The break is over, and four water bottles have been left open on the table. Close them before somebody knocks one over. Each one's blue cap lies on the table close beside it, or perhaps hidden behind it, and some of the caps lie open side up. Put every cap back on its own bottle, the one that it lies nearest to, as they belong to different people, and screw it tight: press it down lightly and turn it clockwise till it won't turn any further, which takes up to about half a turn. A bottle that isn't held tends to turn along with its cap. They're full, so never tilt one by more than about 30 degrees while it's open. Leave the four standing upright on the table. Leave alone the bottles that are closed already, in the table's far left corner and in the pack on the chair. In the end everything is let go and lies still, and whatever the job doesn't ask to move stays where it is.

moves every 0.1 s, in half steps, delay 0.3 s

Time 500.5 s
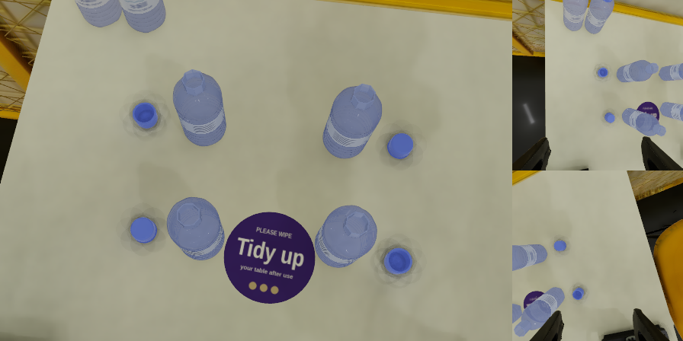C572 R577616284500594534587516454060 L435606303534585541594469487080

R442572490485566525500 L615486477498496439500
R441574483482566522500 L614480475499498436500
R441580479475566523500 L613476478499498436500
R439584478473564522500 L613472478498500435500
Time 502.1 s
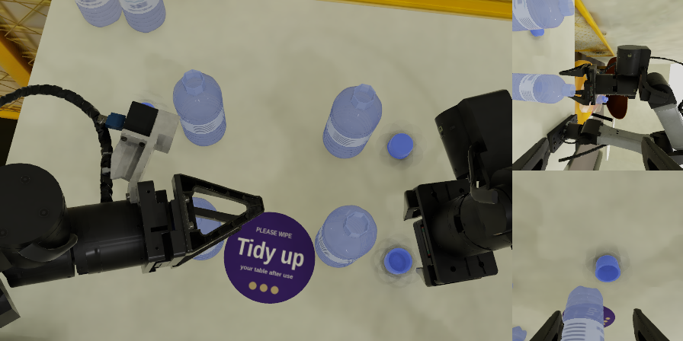C572 R546656275485599502515504401060 L501618276596522519522402501080

R502504486493500499500 L543476484490498460500
R504502489 L523466493495498467500
R503502492 L509458500499496474500
R502500495 L500456504501496479500
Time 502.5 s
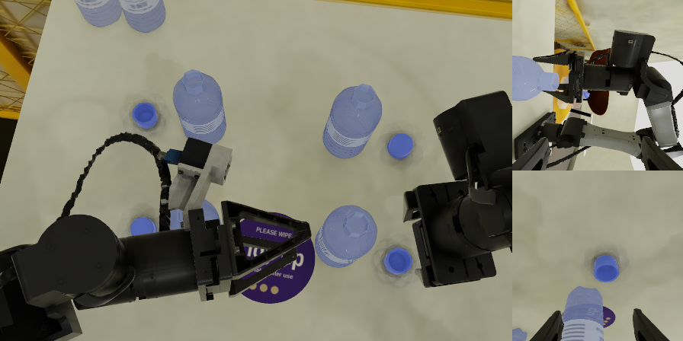C572 R546656274485599501514503401060 L512622270598507516505401510080

L497464504502496486500
L498474501502498490500
L498478501502498490500
L498480501503498492500
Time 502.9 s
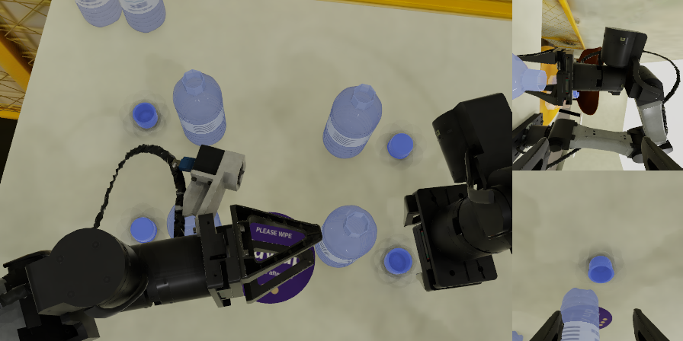C572 R546657273485599498514501401060 L514620270599499517497401512080

L499486498
L499494498
hold
hold
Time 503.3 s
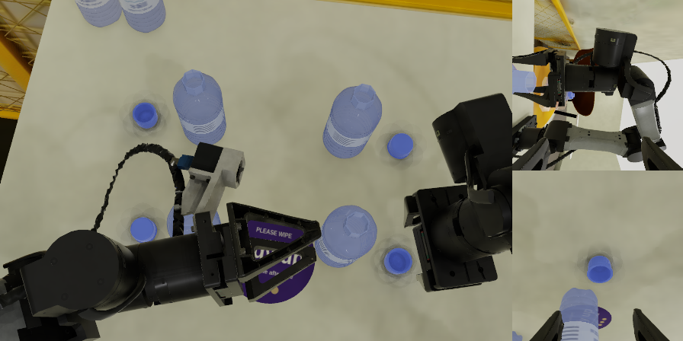C572 R546657273485599498514500401060 L514618270598495518493401511080

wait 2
R499516507504500500500
R496532511507500501500
R493552510507500501500
R493562512507500501500
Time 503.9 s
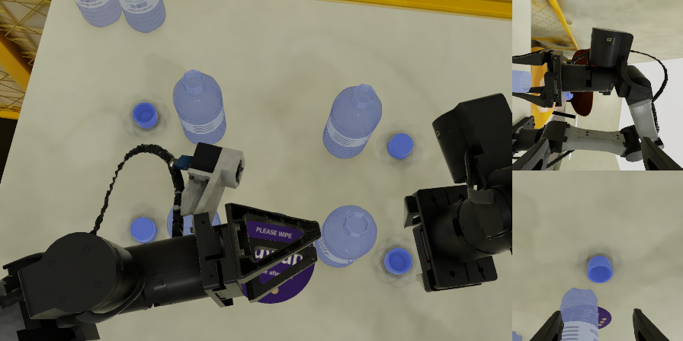C572 R546657273485599498514500401060 L514617270598494518492401510080

R491562513507500501500
R488558512507500501500
R489544514507500501500
R489532514
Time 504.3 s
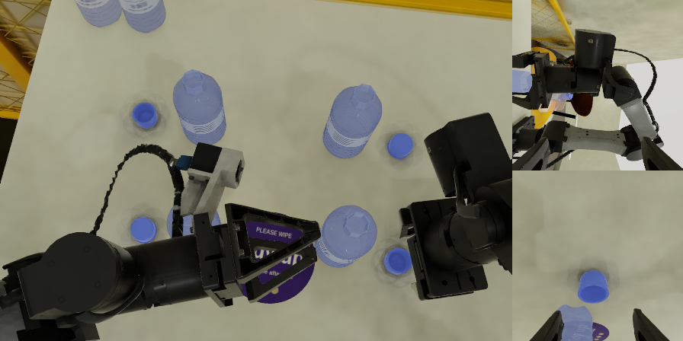C572 R547665271486599497514499401060 L514617270598494518492401510080

R492516517507502501500
R494508516
R495504513
R496502511
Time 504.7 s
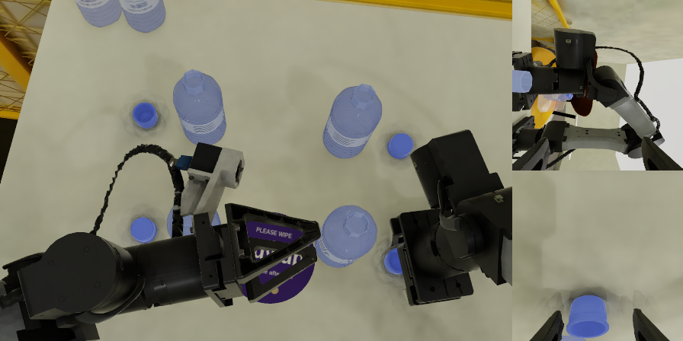C572 R546672270486599496515498401060 L514617270598494518492401510080

R497502508
R496502506
R496502506502500499460
R498502505500500500460
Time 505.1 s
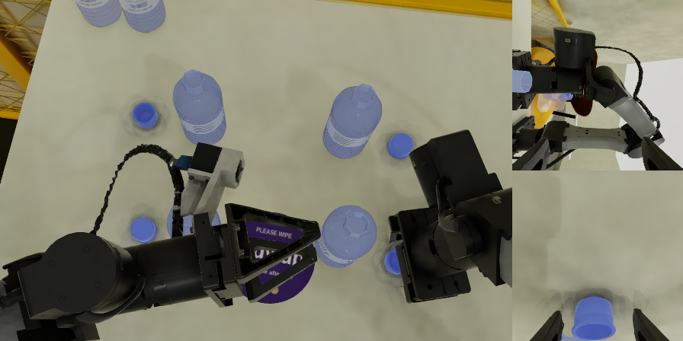C572 R546673271485599498515500401060 L514617270598494518492401510080

R500500504500500500460
R502500504500500500470
R502500504500500500470
R501500502500500500470
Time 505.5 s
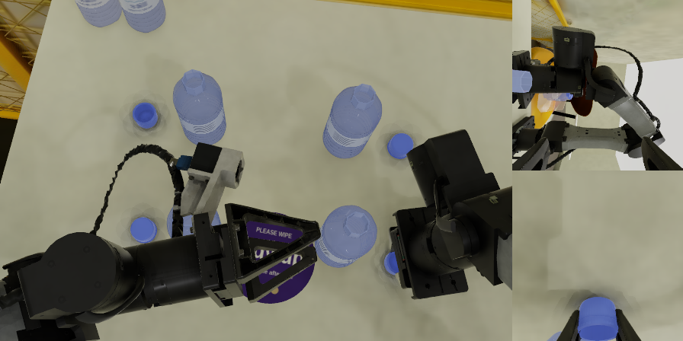C572 R545673271485599498514501401030 L514617270598494518492401510080

R504488494496500497490
R507476488492500497490
R512452497498496496490
R514432511505494497490
R508416518529476495490
R505404520550458494490
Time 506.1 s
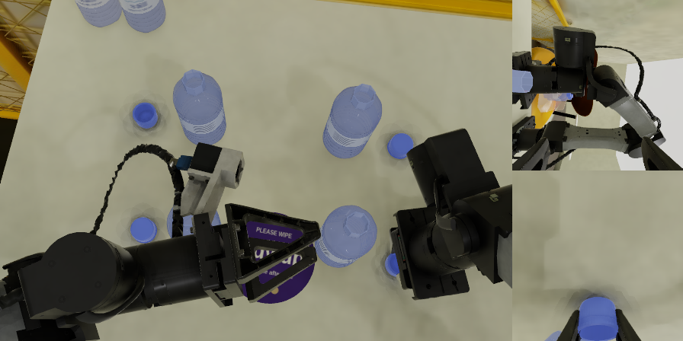C572 R545672271486599496514499401030 L514617270598495518493401510080

R496400515568440490490
R490402511579426485490
R484412508586418480490
R480412514593414476490
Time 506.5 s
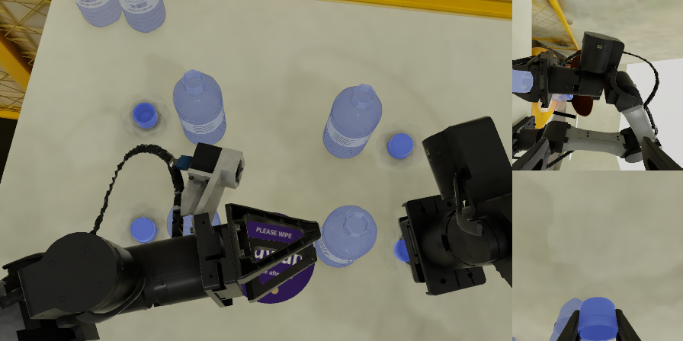C572 R545660274486598511524514404030 L514617270598495518493401510080

R474406519597410472490
R469400523603410469490
R462398522605410464490
R457396520607412461490
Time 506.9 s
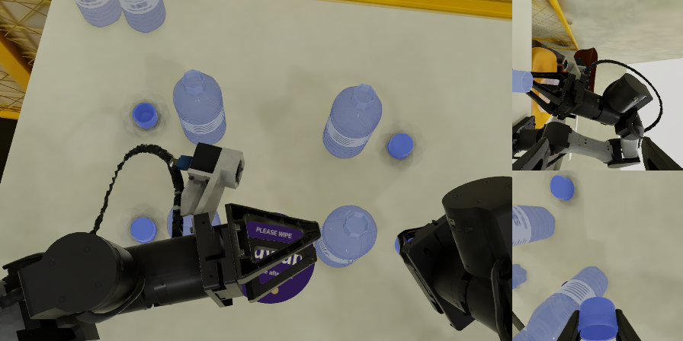C572 R542647273480588544560546435030 L514617270598495518493401510080

R452396516608416456490
R450394515609420454490
R448398511606428453490
R449402509602434454490
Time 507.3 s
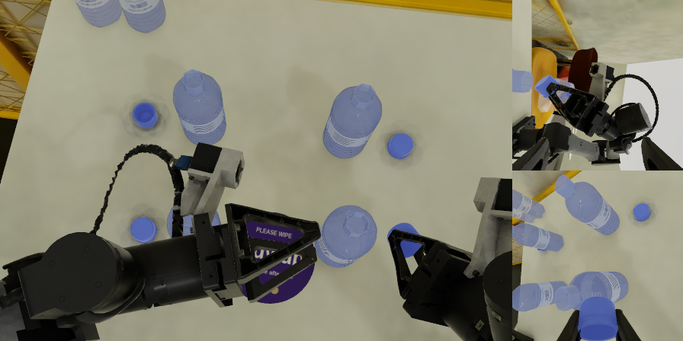C572 R537635274465564568584554493030 L514617270598495518493401510080

R454412502590446460490
R460422499580454467490
R470436497560468481490
R479450499540480492490
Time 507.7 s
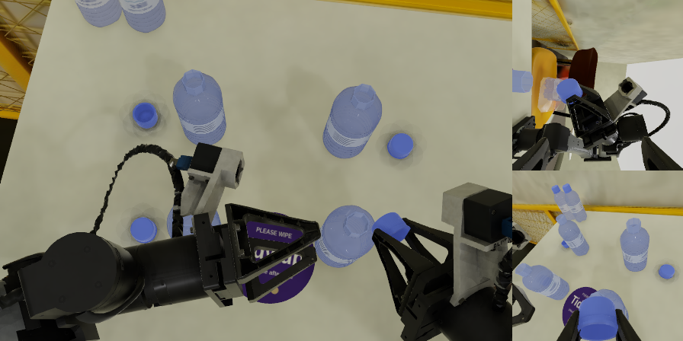C572 R531625275451543576587525542030 L514617270598495518493401510080

R487456500529488500490
R490462498521490503490
R490466498518492505490
R492466497517494508490
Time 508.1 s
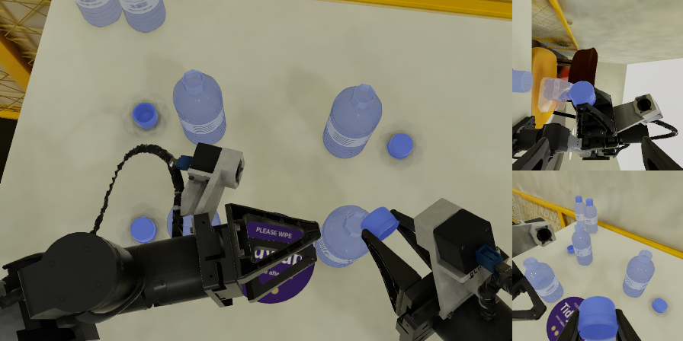C572 R528621276445533577582504557030 L514617270598495518493401510080

R495470498514496507490
R496480500509498505490
R497490499
hold
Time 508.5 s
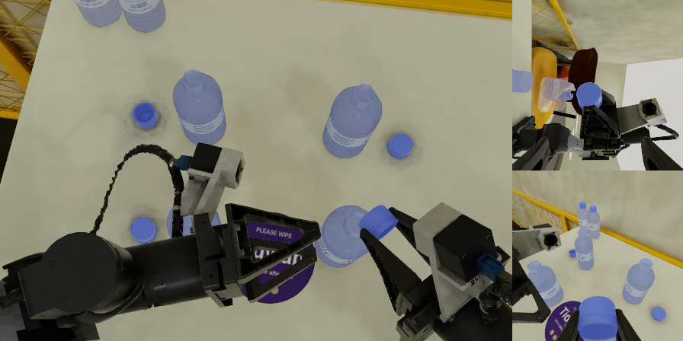C572 R527618276443529577581501559030 L514617270598495518493401510080

hold
hold
hold
L514498511
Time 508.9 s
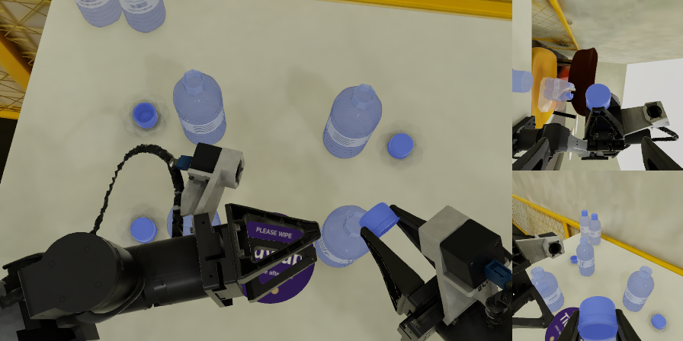C572 R527616276442525578580500560030 L514617270598495518493401510080

L528498522
L548496531
L564490536
L565486529
L561488522
L547494515
L539498513
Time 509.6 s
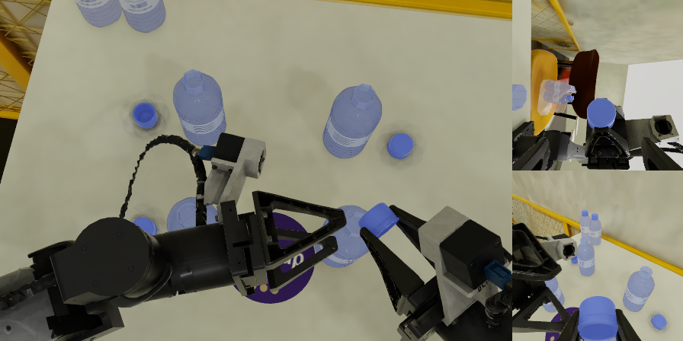C572 R527616275442525577580500560030 L521617273598495518493401511080

L526500508
L518500505
L513502505
L512502503
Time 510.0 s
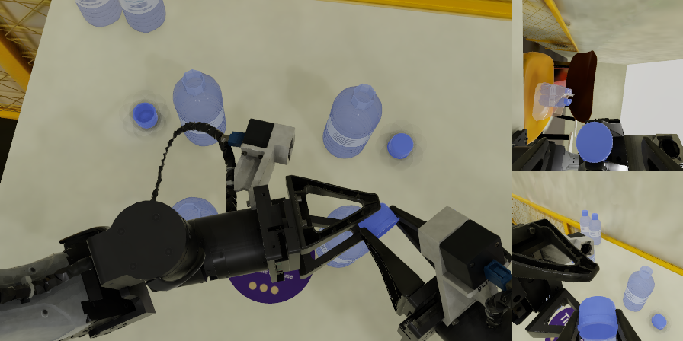C572 R527616275442525577580500560030 L527616275598494518492401510080

L512500503
L512500503
L511500504500500500460
L506502504500500500460
L504502503500500500460
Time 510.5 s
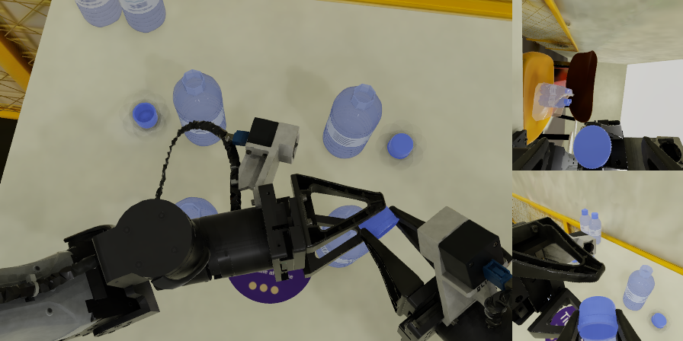C572 R527616275442526577580500560030 L528616276598494518493401510080

L501500502500500500460
L500496500499500498468
L500496500499500498470
L500496500499500498470
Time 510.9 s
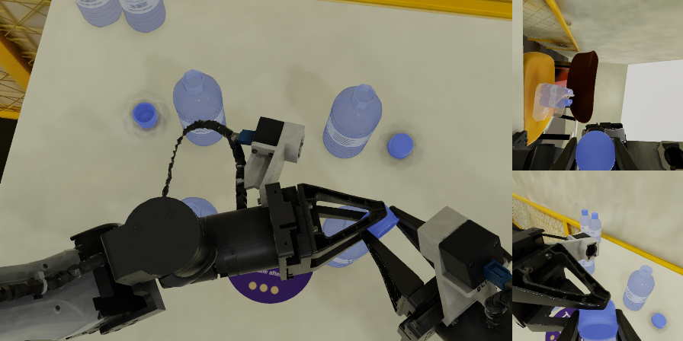C572 R527616275442526577580500560030 L529617276598495518493401510031

L500496500499500498470
R500500500501500502518 L500496500
R500500500501500502518 L500496500
R500500500500500500517
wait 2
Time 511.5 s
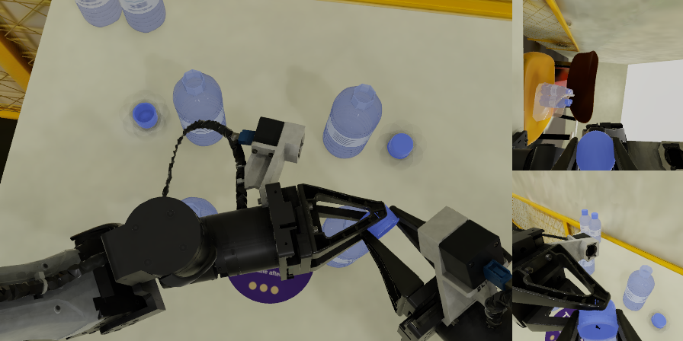C572 R527616275442525577580500560038 L529617276598495518493401510030

hold
hold
R500506500
R502512499496500497500
R509516487493500494500 L499510503503498505490
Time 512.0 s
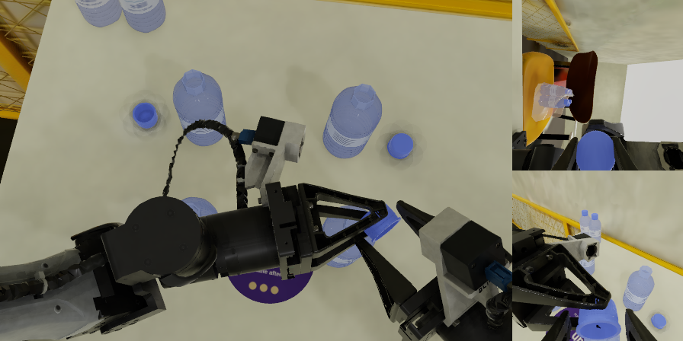C572 R527616275442525577580500560047 L529616276598495518493401511030

R518520476490500493500 L500522504507498510490
R528512456495496489500 L494526507520494524490
R536504441501492484500 L490532507534488535490
R536502439508480461526 L480528509548484546490
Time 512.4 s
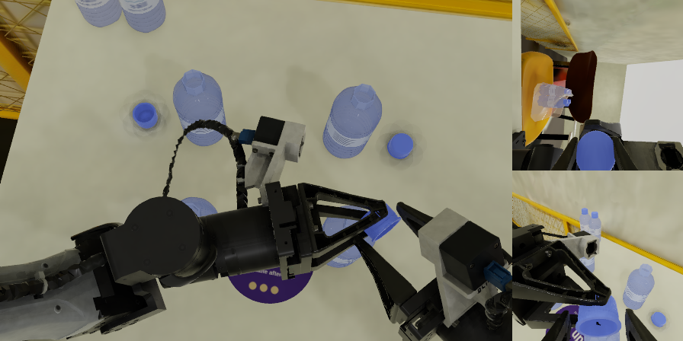C572 R527617275442527577580500560047 L529616276598494518492401511030

R532502441515470438526 L474512510559484550490
R528506447517456415514 L470510512568484556490
R530512451519446398500 L467520513572482564490
R531522457514436388500 L462538513572480574490
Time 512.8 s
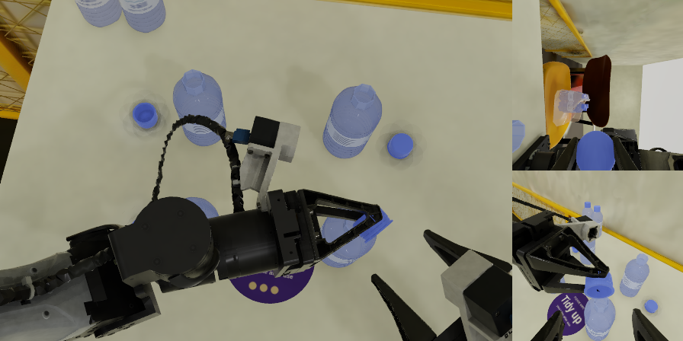C572 R532617267441530575577492563066 L528620277597506522507400497030

R527530454509424383500 L457548516573480581490
R532532454501414385500 L451548518572478583490
R535530453496408387500 L448546522573478585490
R541524456486404394500 L448542520570478584490
